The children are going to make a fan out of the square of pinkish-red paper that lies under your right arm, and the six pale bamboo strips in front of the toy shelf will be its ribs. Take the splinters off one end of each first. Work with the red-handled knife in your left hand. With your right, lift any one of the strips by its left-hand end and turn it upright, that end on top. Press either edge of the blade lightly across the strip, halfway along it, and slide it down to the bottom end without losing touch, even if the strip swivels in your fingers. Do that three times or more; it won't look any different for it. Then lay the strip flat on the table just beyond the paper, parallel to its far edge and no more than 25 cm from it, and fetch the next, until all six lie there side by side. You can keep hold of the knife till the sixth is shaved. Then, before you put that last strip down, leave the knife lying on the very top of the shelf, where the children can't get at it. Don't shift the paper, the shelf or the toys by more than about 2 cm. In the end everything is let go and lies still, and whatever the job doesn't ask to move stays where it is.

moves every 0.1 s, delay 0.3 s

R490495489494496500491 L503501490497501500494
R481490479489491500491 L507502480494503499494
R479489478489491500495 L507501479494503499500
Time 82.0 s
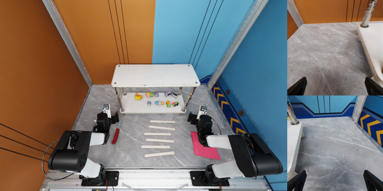C550 R596682359525537589597494475096 L435684363491539592600507506096

R476493474485489500490 L509499476494504499494
R474503470478488499491 L511503473492504499494
R477502474480489499495 L510506475492504499500
R476496472481489499491 L510506473491504498493
R475498468478488499491 L510508472490504498494
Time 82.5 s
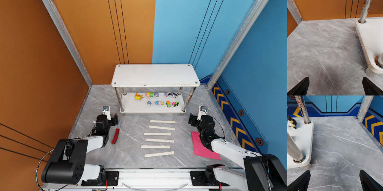C550 R589677351516547587599493486078 L437684356493545589600507504085

R478499470480489499495 L509508474491504498500
R477495468481489499490 L510508472490504498494
R476495465479489499491 L510510469489504498494
R478496469482490499495 L510510472490503498500
R479491468482490500491 L510510471489503498494
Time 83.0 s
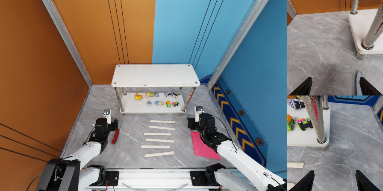C550 R580672342504562578600491502065 L440683348498552586600507499077

R478491464481490500491 L510512469488503498494
R481491468484491500495 L507510472489503498500
R480489468484491500490 L507509471490503498494
R482492467483492500491 L507511471489503498494
R481490469484492500495 L508510472490503498500
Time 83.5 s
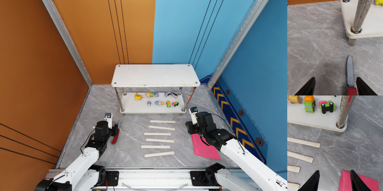C550 R570668332493576564598492520052 L444684338503559581600505493068

R488493477488495500500 L506509479492502498500
R492496479489496500491 L505509482493501498493
R493496480490497500491 L504507484493501498493
R490493482491496500495 L504505485494501498500
R490491485492496500500 L504503487496501499500
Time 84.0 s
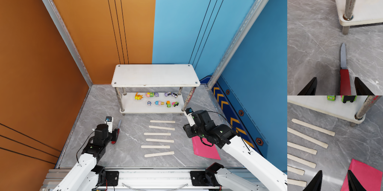C550 R564665323488585551595495530038 L446686330506566575599503489059

R493492487493497500500 L504501489497501499500
R494493488494498500500 L504500491497501499500
R495494488494498500500 L502500492497500498500
R494493489495498501500 L502499492
R495493490495498501500 L503497494
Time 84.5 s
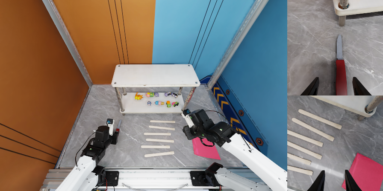C550 R560664319486589543593498536034 L447687326508570571599502487056

R496494492497499501500 L503496496
R497495495 L502497498
R498496496 L500498499
R499495497 L501497500
R499495497 L501497500
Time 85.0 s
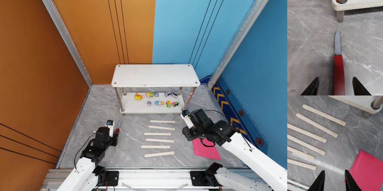C550 R559663317484591539593500538034 L448688324509572569599501486056

R499495497 L501497500
R499496498 L501497500
R500497499 L501498501
L500498501
L500498501
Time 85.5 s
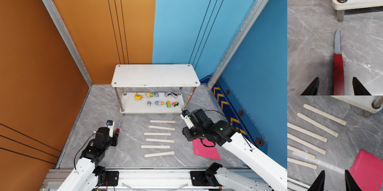C550 R559662316484591539593500538034 L448688323509571569599500487056

hold
L500498501
L500498501
L502496499500502500500
L505493496
L505494496
L503496497
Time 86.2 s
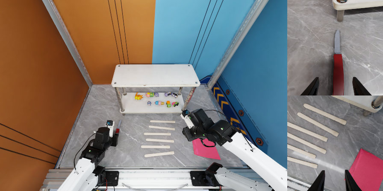C550 R559662316485591538593500538034 L448688323509572569599500487056

hold
hold
hold
hold
hold
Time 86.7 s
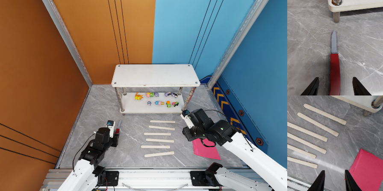C550 R559662316485591538593500538034 L450686322511571569599500485056

L500504506
L501510512
L501515515
L502518516
L501512512503500500500
L501512509504500500500
L500512508504500500500
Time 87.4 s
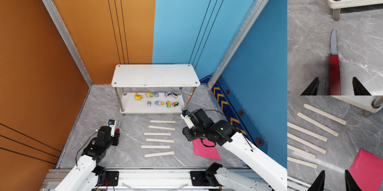C550 R559662316485591538593500538034 L450690325510574567599500485056

L499516505
L499513502
L499510502
L498510501
L498515499
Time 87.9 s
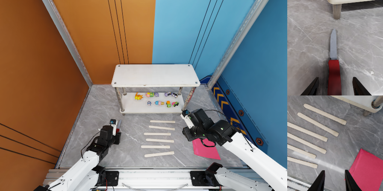C550 R559662316485591538593500538034 L451694328510573568599500485056

L498516498
L498515499
L498510499
L498508499
L497506498
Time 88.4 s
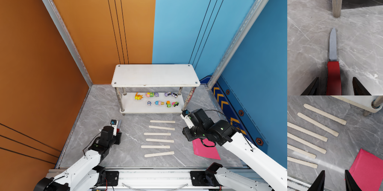C550 R559662316485591538593500538034 L451697329511572568599500485056

L497507497
L497508495
L496508495
L497507496
L498504498
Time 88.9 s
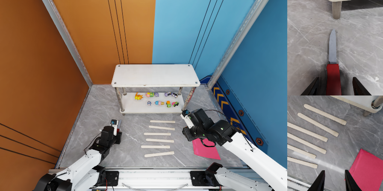C550 R559662316484591538593500538034 L451697329511571570599499485056

hold
hold
hold
hold
R489506495498492497500 L500500500500500500460
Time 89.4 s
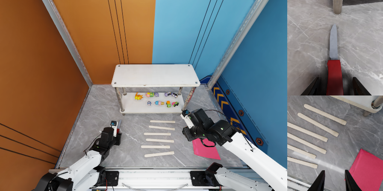C550 R559662316484591538593500538034 L451699328510572569599500485056

R478511490497485495500 L500500500500500500460
R473514488496481494500 L501485497500501500463
R475512488497482494500 L502471495500502499475
R479510490498484495500 L503458494500503499475
R479509490498484495500 L508452495499506499475
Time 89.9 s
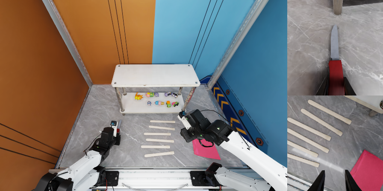C550 R553665313483593533588499548034 L451699328510572569599500485026

R479510491498483495500 L511456490496508500490
R479510491498483494500 L513464484494510501490
R479511490498483494500 L515464482494511501490
R478510490498483495500 L517462483494513501490
R479510490498483495500 L517459485495513500490
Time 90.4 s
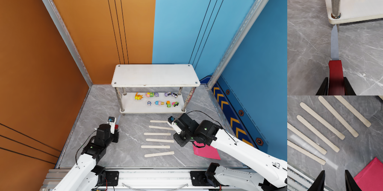C550 R545669310483595526576495565034 L452680328513568572598501482026

R476512488497481494500 L513472488496510500490
R472514486496478493500 L509487489496507499490
R470516484495476492500 L506498490496505499490
R469517483495475492500 L505497493498503499490
R470517483495475492500 L506494496500503498490
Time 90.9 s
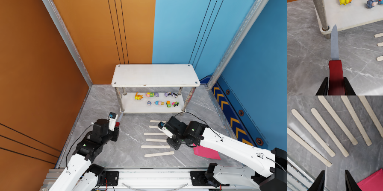C550 R535673306485597519559493580034 L456668325519570568596502471026

R471517482495475492500 L505493497500502498490
R471517482495474492500 L505492498
R472517482495474492500 L504492500
R483512486496481494500 L503493501
R487512486496483493500 L501497501
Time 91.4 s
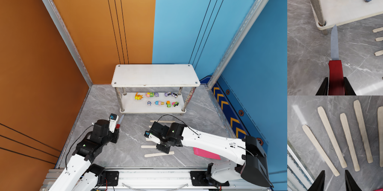C550 R521680301490599510531494595034 L456669323521573566595501469026

R490510486496484493500
R488512486495483492500
R496511487496487492500
R500510487496489492500
R502508488496490493500
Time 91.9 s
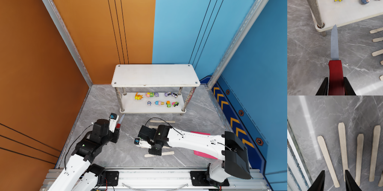C550 R510683298491599506510495599034 L457668323522572566595500468026

R500508488496490493500
R501509488496491493500
R502509488496491492500
R503509488496492492500
R503508489496492493500
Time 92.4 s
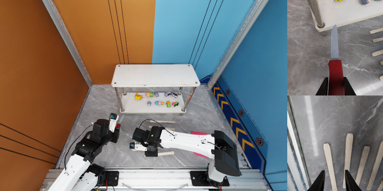C550 R506685296494600504499496600034 L457668323522572566595500468026

R505508490496493493500
R508507491496495493500
R509506491496496494500
R510505491497497494500
R510505491497497494500
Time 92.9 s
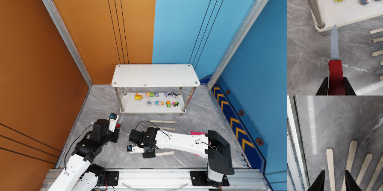C550 R504686295496600502493497600034 L457668323522572566595500468026

R511505492497498494500
R511505492497498494500
R509505493497498495500
R506504495498499496500
R504502497
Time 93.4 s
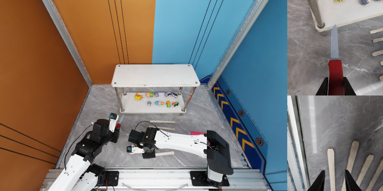C550 R505687294498600501491499600034 L457668323522572566595500468026

R502501499
hold
hold
hold
R499512499500499501500
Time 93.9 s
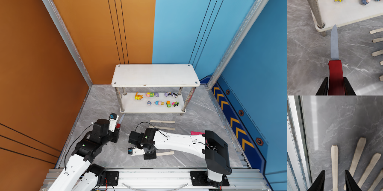C550 R506688293502600499490501600034 L457668323522572566595500468026

R500524498
R500533498
R501537498
R498532500
R496526501
R496520501
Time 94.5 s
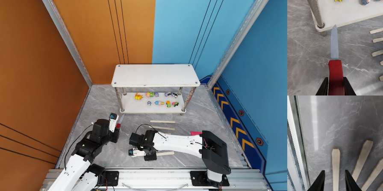C550 R507695292503600499489502599034 L457668323522572566595500468026

R497517501
R499518500
R499520500
R498520500501500501466
R498520500501500501466
R502519497498500500486
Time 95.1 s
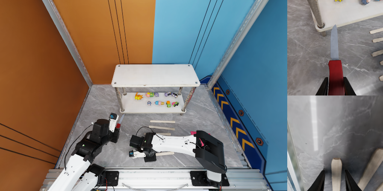C550 R507699292503600499489501599034 L457668323522572566595500468026

R502519496498500500485
R503519496498500499485
R503519496
R502504496
R501489497
R500475497
R502464505502503507490
R506459513505506514490
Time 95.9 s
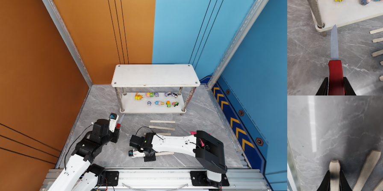C550 R506699293501600500489500599016 L457668323522572566595500468026

R512456518507509519490 L509498501500503500490
R511455524509512522490 L517496502500505500490
R507458526509513523490 L524493504501507500490
R505462526509513524490 L524494505500506500490
R505463526509513524490 L523493506501505500490
